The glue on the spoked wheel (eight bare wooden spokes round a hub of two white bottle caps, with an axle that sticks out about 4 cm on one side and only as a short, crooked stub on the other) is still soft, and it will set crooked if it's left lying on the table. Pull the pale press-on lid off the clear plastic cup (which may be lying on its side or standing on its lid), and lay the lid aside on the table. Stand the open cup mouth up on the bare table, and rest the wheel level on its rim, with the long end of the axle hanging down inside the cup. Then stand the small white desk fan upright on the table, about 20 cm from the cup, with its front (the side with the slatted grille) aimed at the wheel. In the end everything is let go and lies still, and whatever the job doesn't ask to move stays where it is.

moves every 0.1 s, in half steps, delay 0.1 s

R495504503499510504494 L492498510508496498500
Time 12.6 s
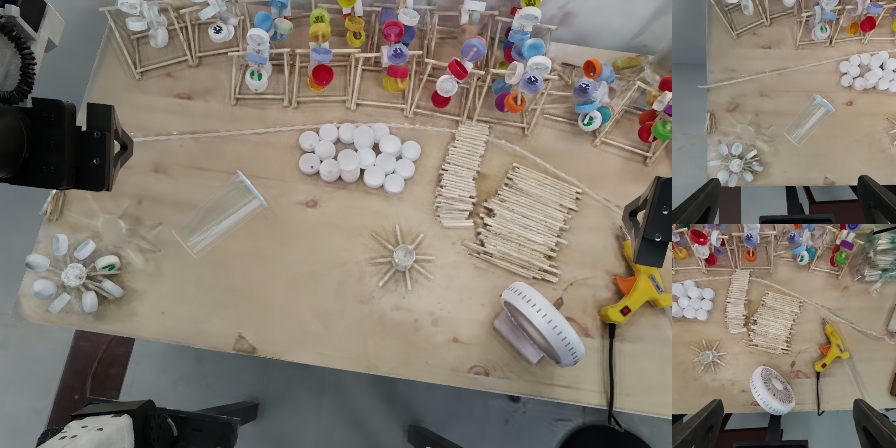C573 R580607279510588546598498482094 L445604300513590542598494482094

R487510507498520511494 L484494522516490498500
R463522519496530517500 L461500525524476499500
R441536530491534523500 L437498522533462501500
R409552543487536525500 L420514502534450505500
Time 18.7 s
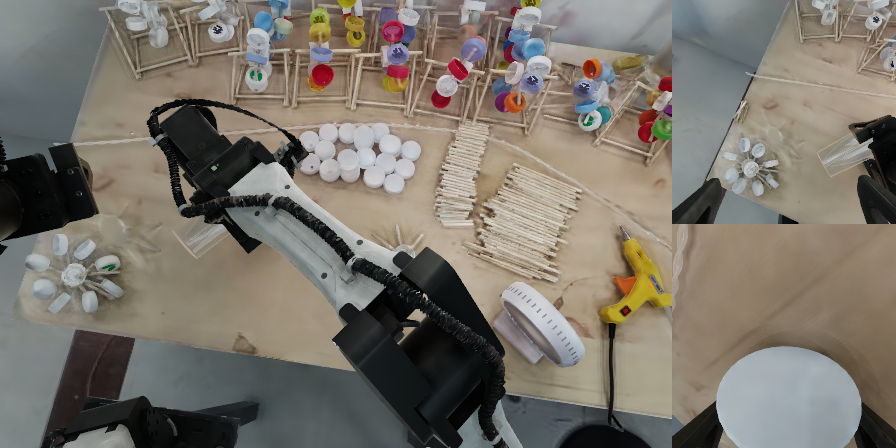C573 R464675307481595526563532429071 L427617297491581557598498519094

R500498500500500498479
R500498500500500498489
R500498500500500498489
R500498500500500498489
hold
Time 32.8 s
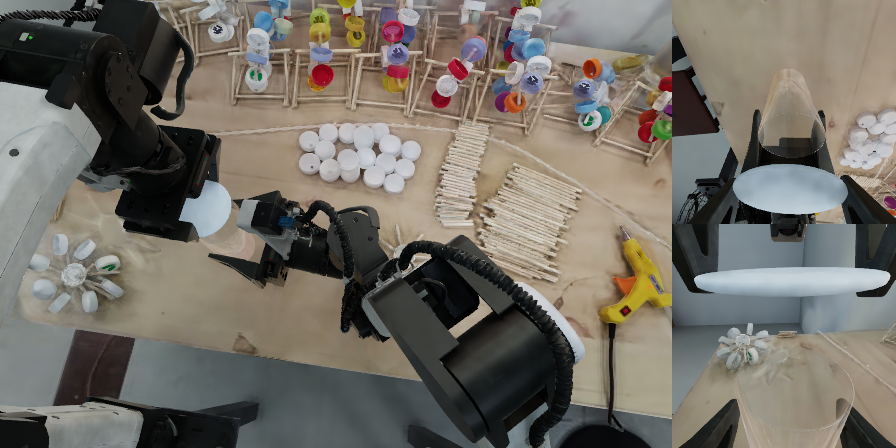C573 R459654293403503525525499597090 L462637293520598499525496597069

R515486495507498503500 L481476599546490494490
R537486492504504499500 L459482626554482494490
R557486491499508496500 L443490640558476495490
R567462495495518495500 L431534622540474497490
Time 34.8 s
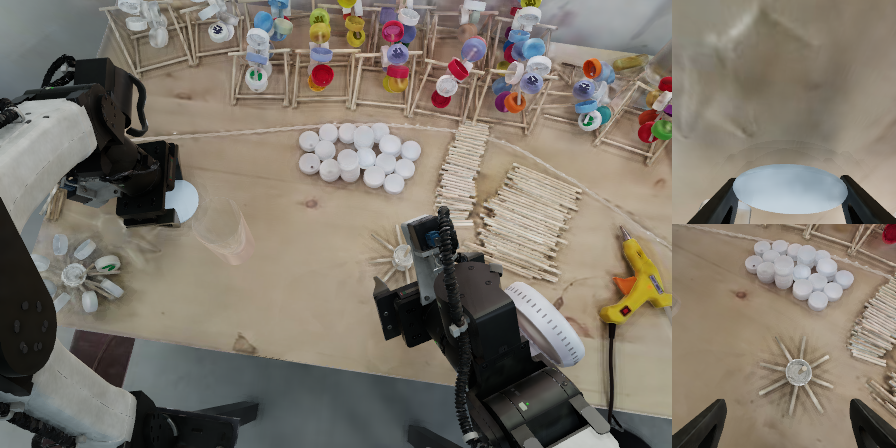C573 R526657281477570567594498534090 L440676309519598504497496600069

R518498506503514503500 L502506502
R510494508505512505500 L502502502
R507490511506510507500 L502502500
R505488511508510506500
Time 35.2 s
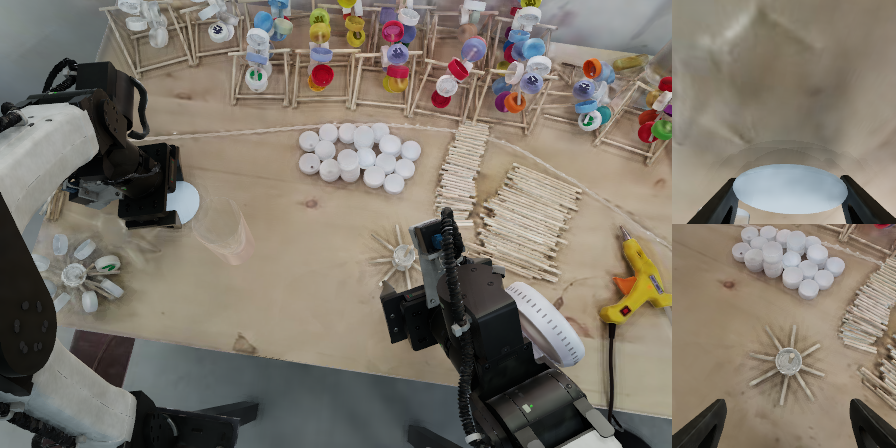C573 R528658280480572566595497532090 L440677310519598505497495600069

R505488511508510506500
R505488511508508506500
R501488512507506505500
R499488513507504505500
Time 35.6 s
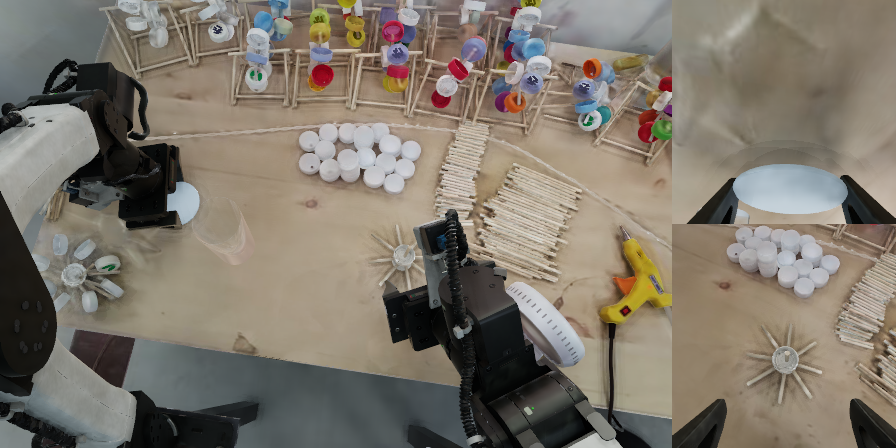C573 R529658280481572567596498528090 L440677310519598505496496600069

R496490511507502503500
R495492507
R497496505
hold
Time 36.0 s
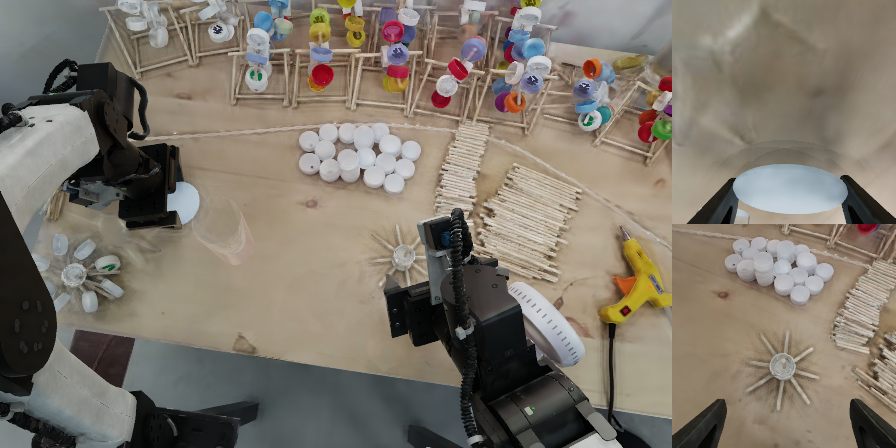C573 R529657282481569570596499527090 L440677310519598505496496600069

hold
hold
hold
hold
R494498512502498502460 L501500496496500501526
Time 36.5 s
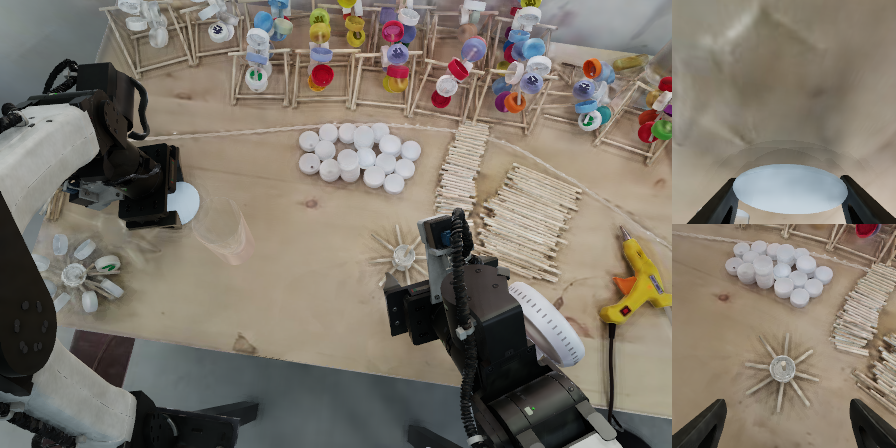C573 R529656282481569570596499527090 L440677310519598505496496600069

R487494523507498503460 L501500494496500501526
R480506537509496502465 L501490485492500500520
R476516547506496501486 L501482475487502499500
R479530544502496500492 L498450472485502497500
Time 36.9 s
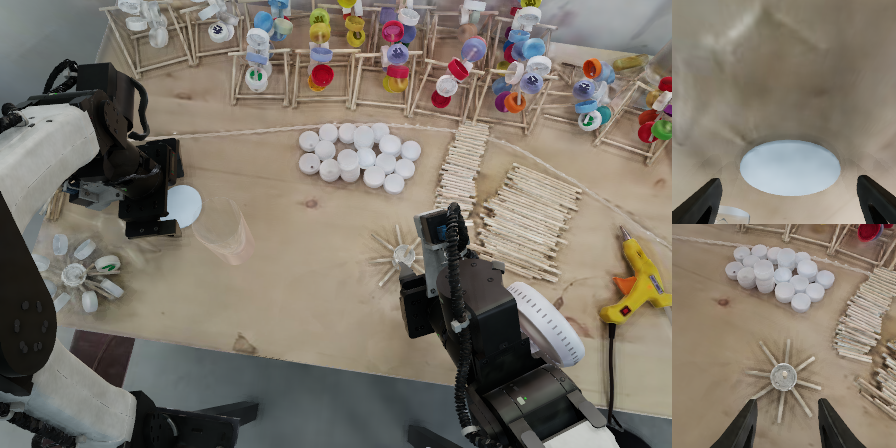C573 R528658285481568571596499527041 L440677309519598504496497600093

R482538537500496498500 L492422475485502497500
R486528528500496498500 L488394494496500499500
R490518519500496498500 L487378507504502501500
R492504512 L490390509511502502500
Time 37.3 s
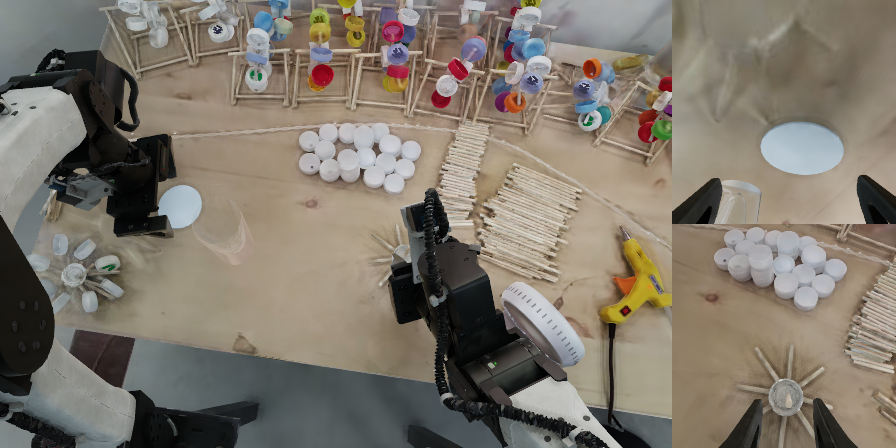C573 R526666289482571568596498527037 L439668308519598498494503600093

R494498510 L492404510513504501500
R495498507 L495432503510504500500
R495500505 L496452499506504501500
R497500503 L499462496506504501500
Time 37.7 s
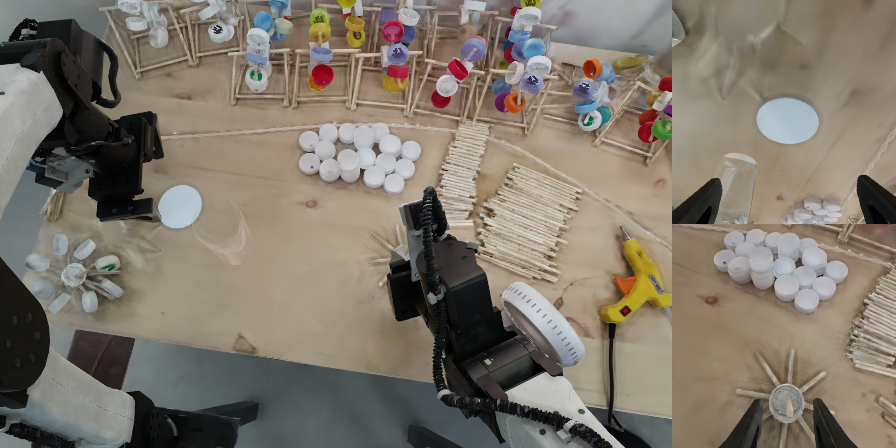C573 R526665290482570569596499527037 L438661309519598501494500600094

R497502503 L500462498506504501500
R497500503 L498462502508504500500
R497498503 L498462502508504500500
R497496503 L498466502508504500500
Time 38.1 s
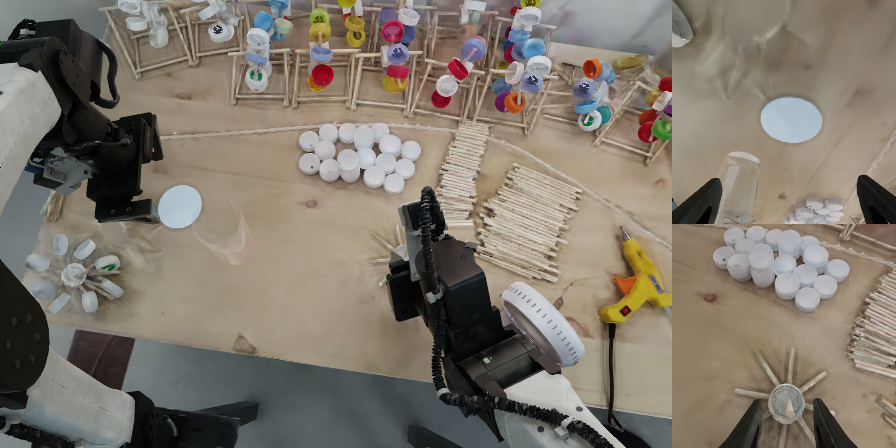C573 R526666289482571568596497528037 L438659309519598502495499600094

R497494503 L498476502506502501500
R497494505 L500492500
R497494505
R499494504 L500504500
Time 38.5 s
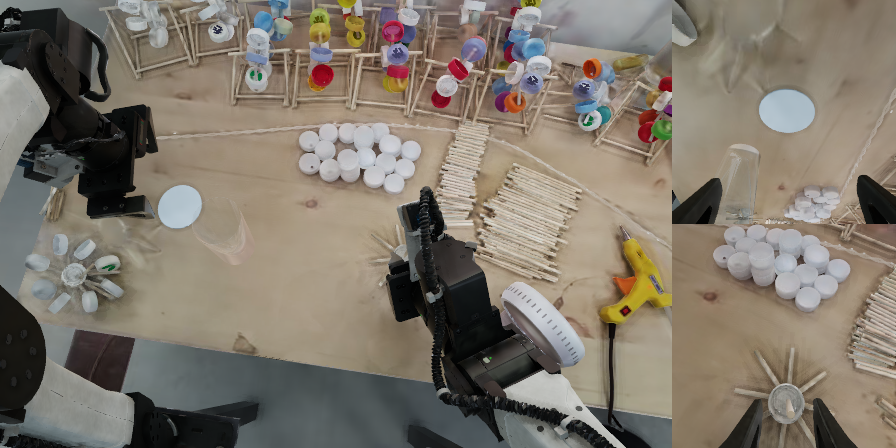C573 R526666290482571568596497528037 L438655309519598504496496600094

R498496502
hold
hold
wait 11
R500500500500500500463 L516490496502514491463
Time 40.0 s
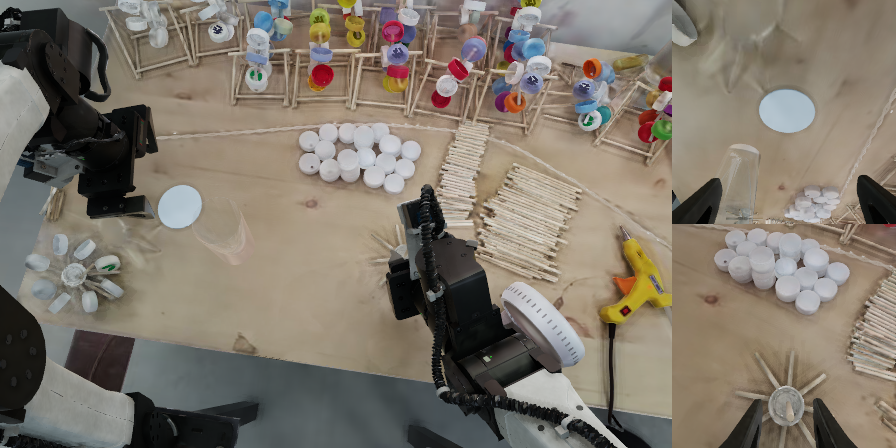C573 R526665290482570569596497528037 L438655309519598504496496600094

R500500500500500500464 L531478493506526480463
R500500500500500500485 L557446491517546465479
L581416488526560453500
R501504496496500499500 L600376490544570443500
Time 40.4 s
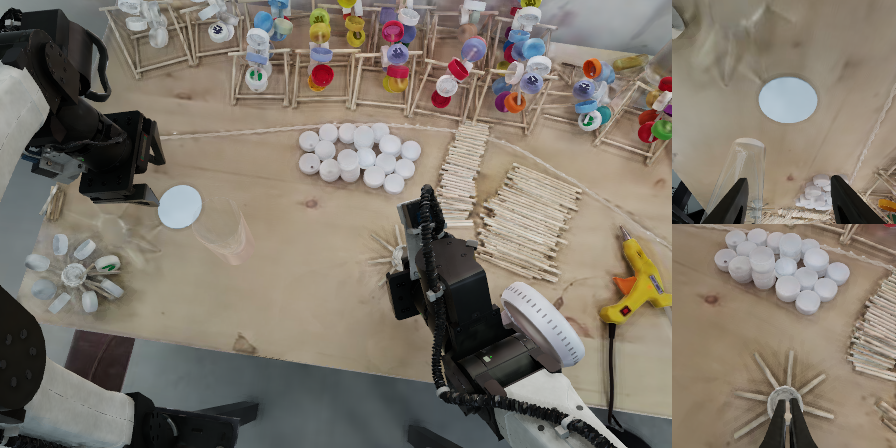C573 R526665290482570569596497528003 L442654309527596504508494600057

R504508491493500497500 L613348493557576436500
R500494492492502502498 L624340488566578430500
R498482492492506508498 L631344483568580427500
R484446504500512529498 L636352475569576423500
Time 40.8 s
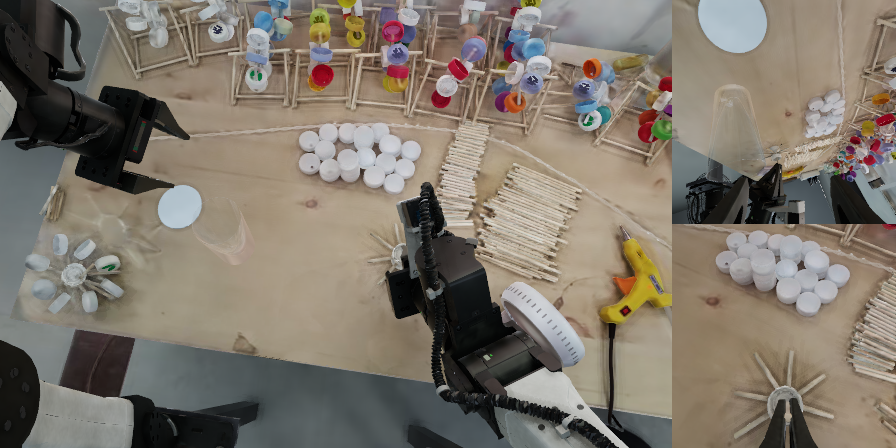C573 R525665290481571568596498528003 L457635310555583514533464587057

R471416515509520549498 L637352473570574419500
R457396520517526576498 L625360474566566419500
R448388524519530594498 L613364472562558420500
R446388525520530608498 L591386475551546433500
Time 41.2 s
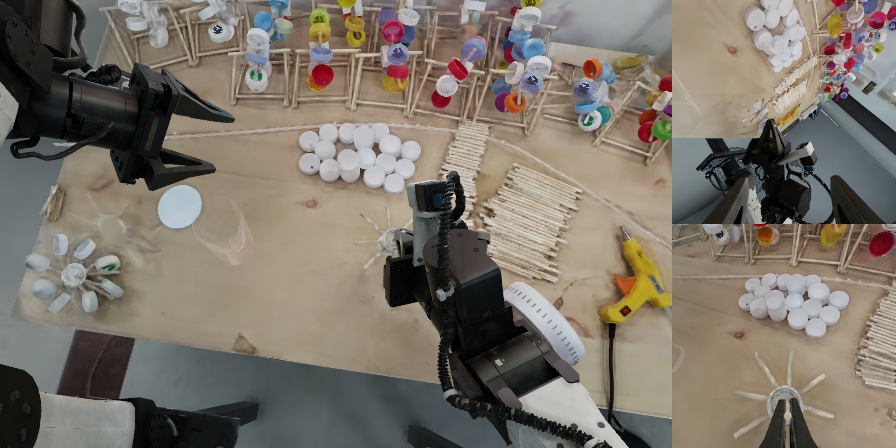C573 R520651294471559576595524518003 L478616307585552509539427556057

R450390522518530617498 L571406478541534444500
R452394515515524620498 L548432485528522459500
R456388512514520624498 L533450491518514471500
R462376513514516626498 L523462493512510479500
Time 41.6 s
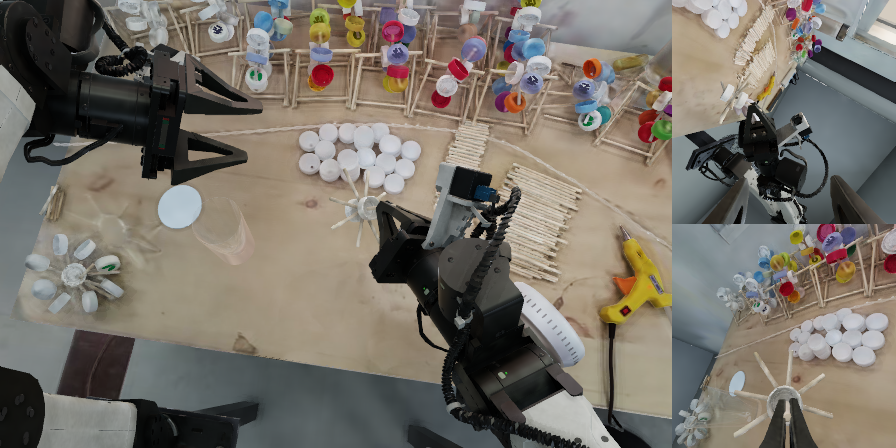C573 R513635299459533585572569508004 L485608305594535504531414541057

R470376511515512628498 L519468494509508484500
R478388511511506623498 L517472494507506486500
R485398507508502617498 L515474495505506487500
R491418506506500599498 L515474495505506487500
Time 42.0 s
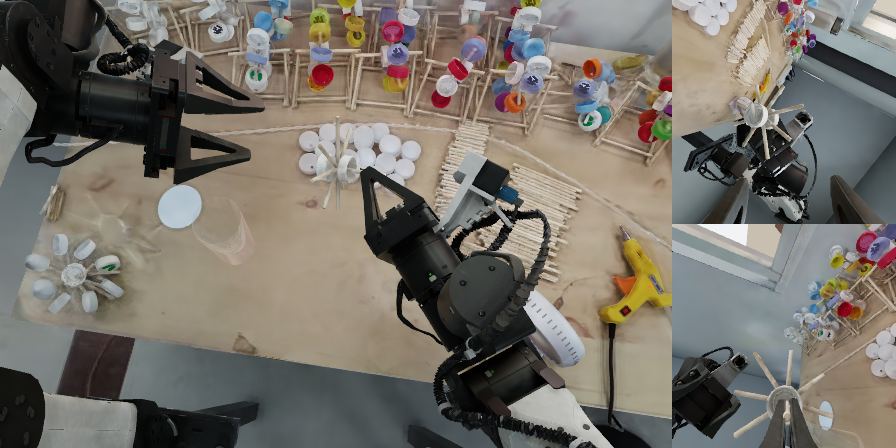C573 R508618303454502589524596510003 L486607305594533503529413539057

R494434501506498583498 L513476495504504489500
R500460500503500557498 L508482498503502493500
R502476500502502536498 L504488499
R503484497501502522498 L500494500
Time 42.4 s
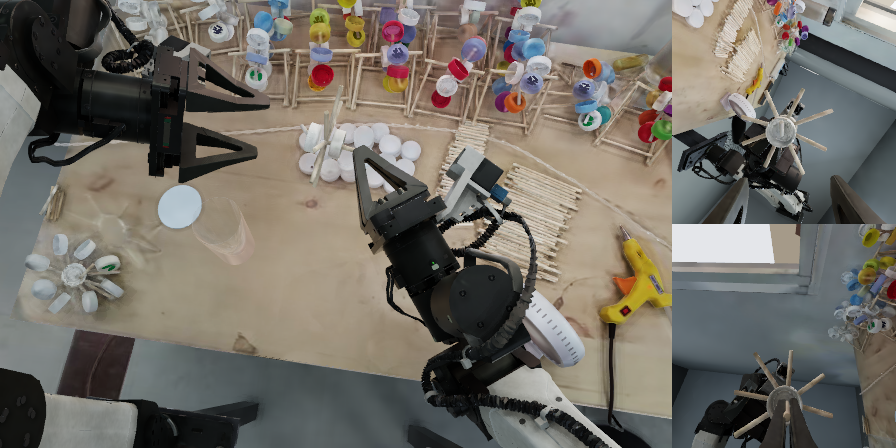C573 R506612304454489588496599511004 L487604304596529502526411537057

R503492497501502514498
R503496497500504508498
R503498497501504506498
R503500497501504506498
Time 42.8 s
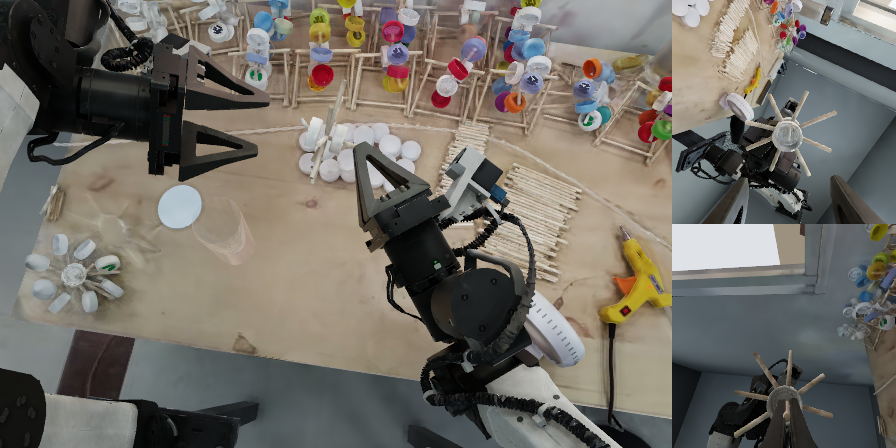C573 R506610304455486588490599511004 L488604304596528502526411537057

hold
R502502498
R502506498
R502508498
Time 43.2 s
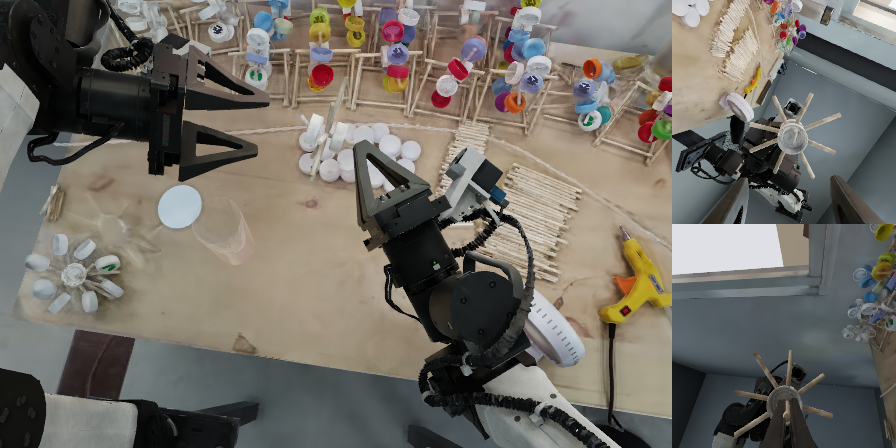C573 R506609304456483588488598513004 L488604304596528502526411537057

R502510498
R502510498
R500508500
R500504500
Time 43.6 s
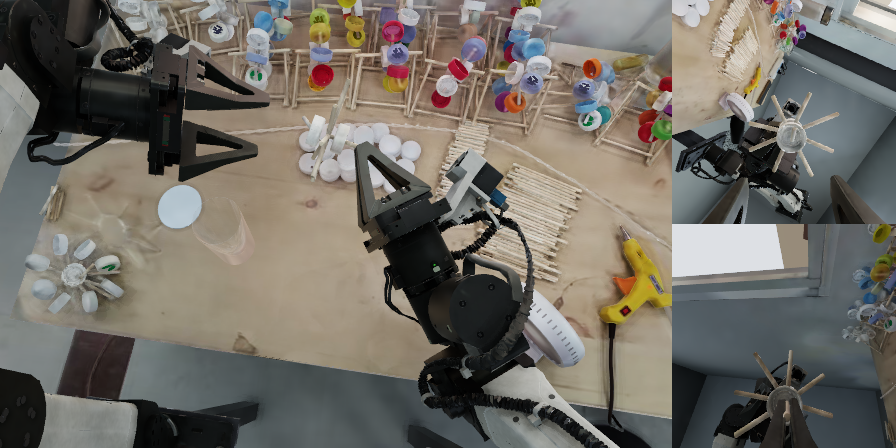C573 R507610304457484589488598512004 L488604304596528502526411537057

hold
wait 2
L507502513504498501500
L512502526506496501500
L530506532510496500500
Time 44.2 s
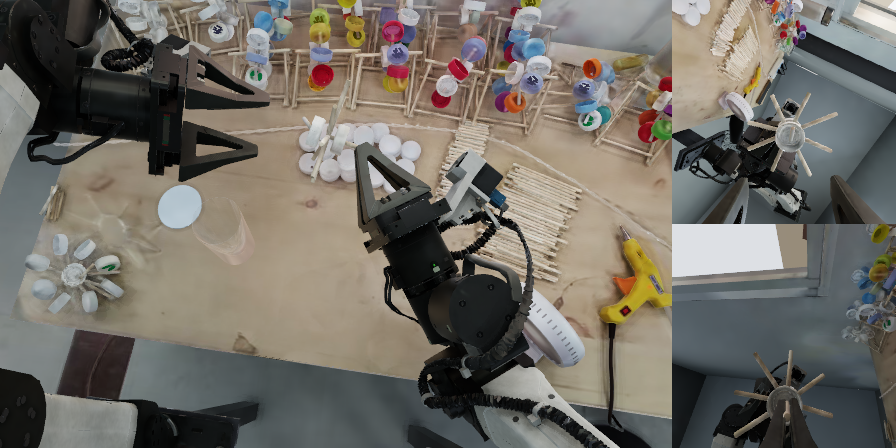C573 R507610304457484589488599512004 L488604305596528502525411539057

L547510535515496501500
L555518518512498499500
L557524508508500500500
L542524503506500501500
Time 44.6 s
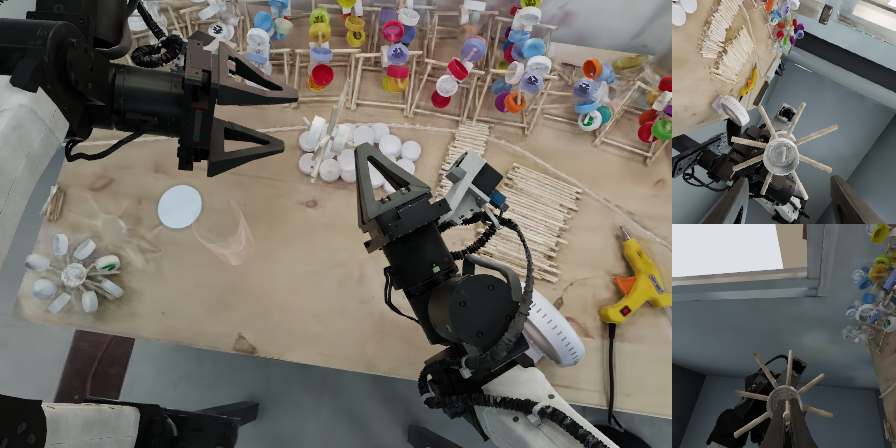C573 R507610304457484589488599512004 L495604305596527501525410537057

L530520504507500503500
L514516509509498502500
L505512511509496502500
L501512512509496502500
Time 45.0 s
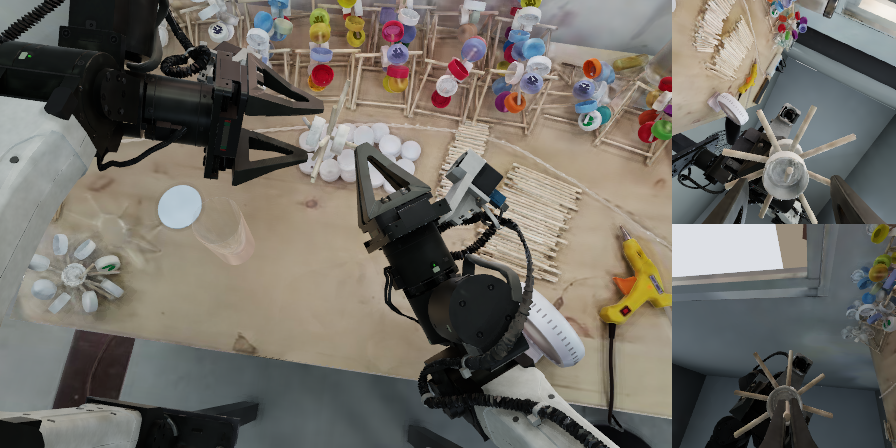C573 R507610304457484589488599512004 L500606304596527500525411538057

L500512510509498502500
L500512510509498502500
L500512510509498502500
L500510508509498502500
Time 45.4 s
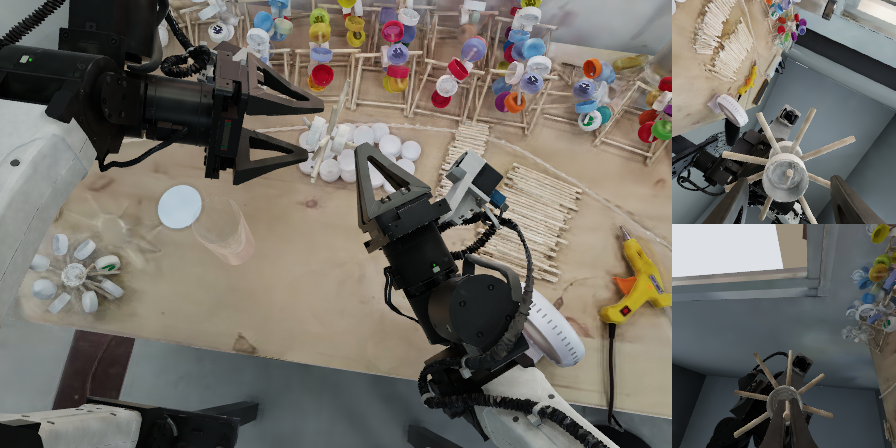C573 R507610304457484589488599512004 L500607304596527501525411537057

L502504508507500503500
L501500504
hold
hold
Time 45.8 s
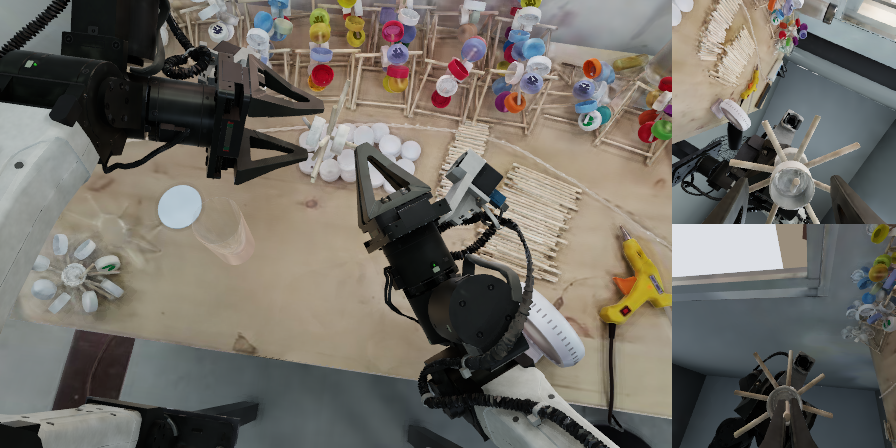C573 R507610304457484589488599512004 L500608305596528502526410536057

hold
L500498502502500500461
L500498502502500500461
L500498502502500500479
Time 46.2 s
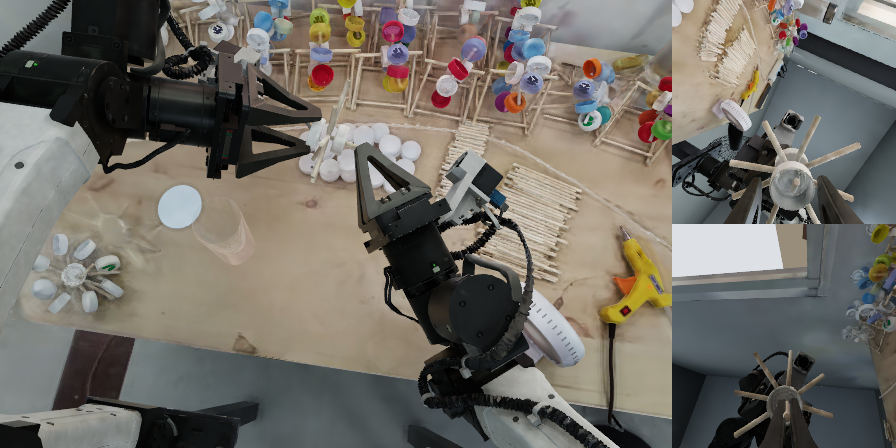C573 R507610304457484589488599512004 L500608305596528502526410535034

L500498502502500500490
L500498500502500500490
L500498500502500500490
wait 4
R500500500500500500540
R500500500500500498540
R503506495498500498540
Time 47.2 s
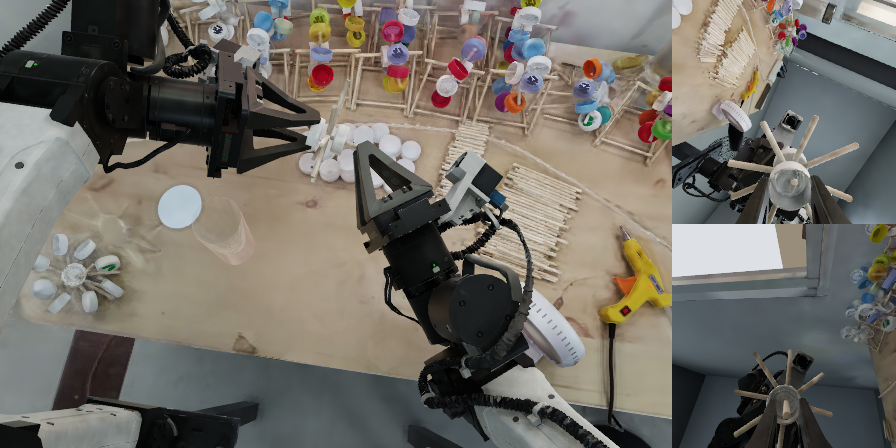C573 R507610304457484589488599512042 L500607305596528502526409534029

R506510488497500497525 L500502498
R510534479492500481518 L493514497500498510490
R514550470487502468506 L489526496504498518490
R513572475483500444500 L474538492517500537490
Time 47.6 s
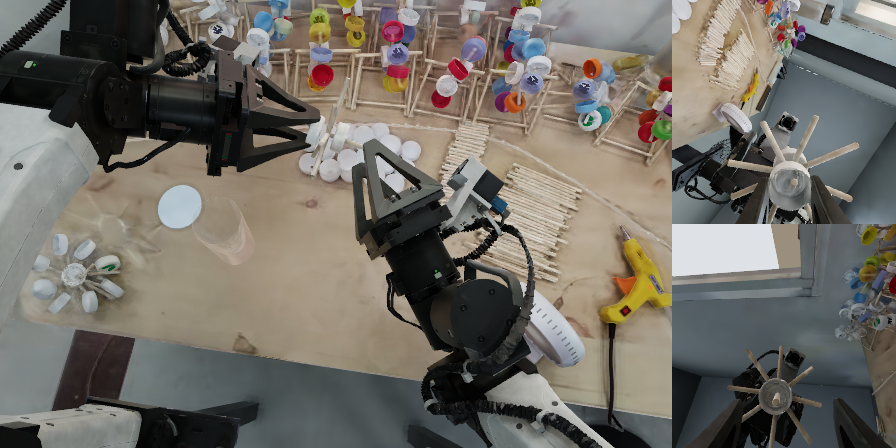C573 R508614301456489589493599508066 L500608306595530504528409531029

R508592482478498423500 L462544486526502552490
R505604495474494403500 L446538477540510569490
R505604505471488392500 L432530472551520579490
R512582506473480389500 L420524465558532583490
